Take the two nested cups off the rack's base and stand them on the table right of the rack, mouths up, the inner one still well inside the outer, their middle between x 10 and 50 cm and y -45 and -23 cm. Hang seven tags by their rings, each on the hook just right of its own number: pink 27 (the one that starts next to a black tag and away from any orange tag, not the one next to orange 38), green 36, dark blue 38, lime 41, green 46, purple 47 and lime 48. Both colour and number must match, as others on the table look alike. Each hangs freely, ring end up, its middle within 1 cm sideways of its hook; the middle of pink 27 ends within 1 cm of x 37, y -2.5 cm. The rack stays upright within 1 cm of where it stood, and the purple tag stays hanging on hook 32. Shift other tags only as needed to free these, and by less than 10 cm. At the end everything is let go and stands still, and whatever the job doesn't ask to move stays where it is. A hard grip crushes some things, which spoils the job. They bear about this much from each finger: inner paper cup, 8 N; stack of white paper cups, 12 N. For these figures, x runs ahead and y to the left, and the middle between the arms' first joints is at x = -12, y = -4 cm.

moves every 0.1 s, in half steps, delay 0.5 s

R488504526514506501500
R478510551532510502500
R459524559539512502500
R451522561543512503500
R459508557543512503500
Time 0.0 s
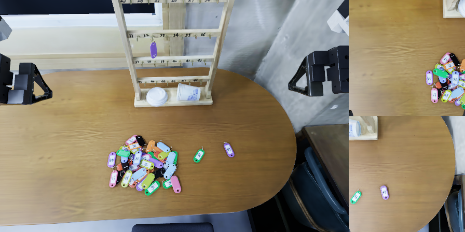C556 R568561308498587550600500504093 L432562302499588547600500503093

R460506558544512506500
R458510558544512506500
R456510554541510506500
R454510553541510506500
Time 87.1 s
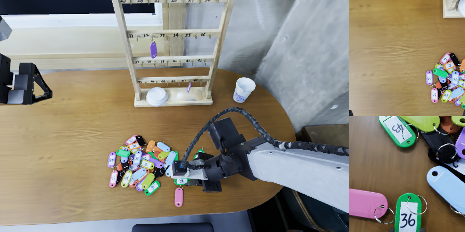C556 R511637283439579493490500599021 L432562302499588547600500503093

R506504499
R506504499
R506504499
R506504499
R506504499
R504504501
R506504499
R506504499
R510480490495500494500
R516458479489500491500
R526444477481500478500
R527434481476500472500
R520430493475498470500
R519434495472496468500
R524444488467496464500
R527448485467494462500
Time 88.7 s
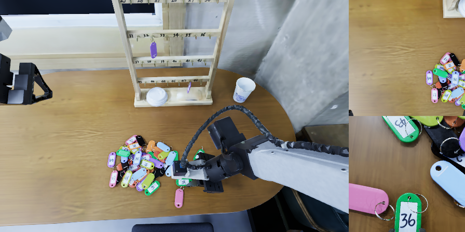C556 R514636280445583489491507599021 L432562302499588547600500503093

R531448486469492461500
R531446489472490461500
R523456487478494473500
R513466483485496486500
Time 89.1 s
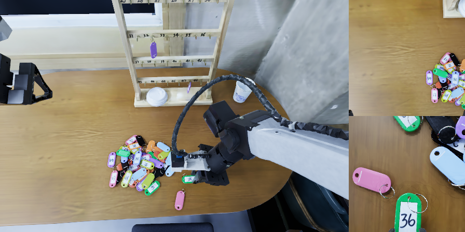C556 R517628283462590480492519598021 L432562302499588547600500503093

R506472482491500495500
R497474488
R492476494496502505500
R490476497498502506500
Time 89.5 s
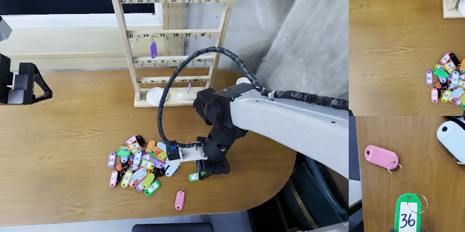C556 R521624283480593468493531595021 L432562302499588547600500503093

R487480500500502507500
R487484500500502507500
R488488499500502507500
R491492498501502506500
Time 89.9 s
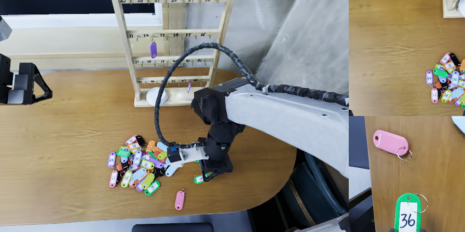C556 R523623281488592464493536593021 L432562302499588547600500503093

R494494501
R497496500
hold
hold
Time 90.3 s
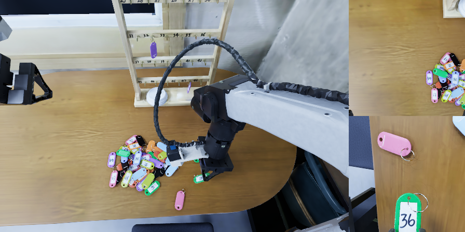C556 R523621281487592463493537593021 L432562302499588547600500503093

hold
hold
hold
hold
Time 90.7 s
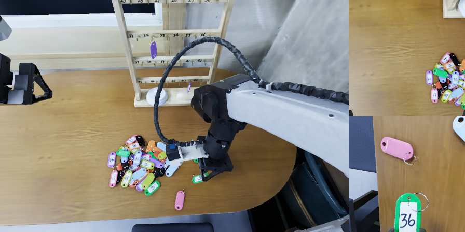C556 R522620281485592463493536593021 L432562302499588547600500503093

hold
R511494506497492488500
R520486513494486472500
R529484518495480461500
R539490518495476451500
R553496510497474445500
R556494513500472442500
R557496518505472441500
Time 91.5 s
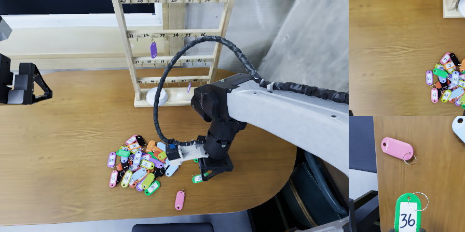C556 R522619282487592463492536593021 L432562302499588547600500503093

R557496521510474442500
R557498524514476443500
R556498528517478442500
R554498534522484442500
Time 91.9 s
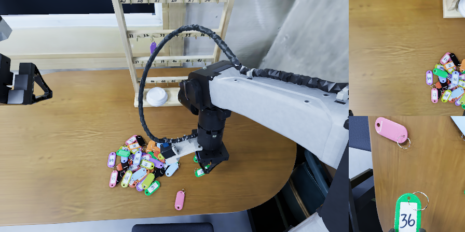C556 R524617286510593465488536592021 L432562302499588547600500503093

R553498539527488442500
R553496543532500446500
R551496545533508450500
R547494547533520460500
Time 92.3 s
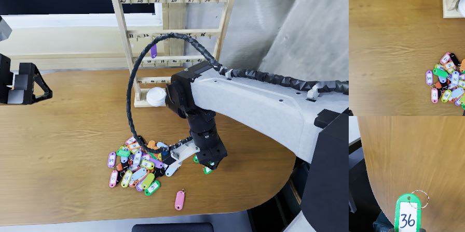C556 R530616288535590474485533593021 L432562302499588547600500503093

R542492547533528467500
R535486550531534479500
R532484547531538486500
R529482545529540492500
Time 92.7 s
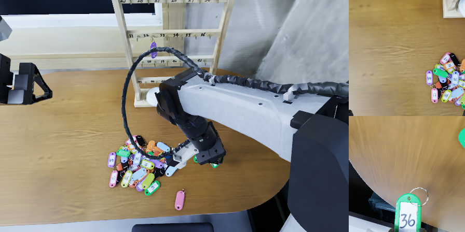C556 R535616293553584487490522597021 L432562302499588547600500503093

R524482541525542497500
R519480540523542503500
R516480538522542507500
R510480536520540513500
